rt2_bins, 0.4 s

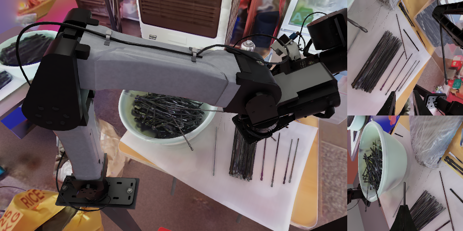R 265 -48 170, 26 70 -67, 32 -71 -63, 2. L 119 -14 179, 48 -37 -79, 28 -79 54, 26. Camera -185 172 574, 63 5 -78, 5 -100 -3

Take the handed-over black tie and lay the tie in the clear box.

0 149 87 132 115 120 158 255 121 162 137 135 140 128 183
